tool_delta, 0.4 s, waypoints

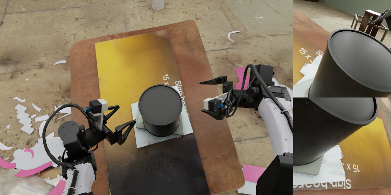R 200 636 430, -79 48 38, -11 -72 68, 92. L -76 638 358, 77 3 63, 61 -29 -74, 92. Camera 1038, 0 83 56, 100 0 0

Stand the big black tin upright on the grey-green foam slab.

done
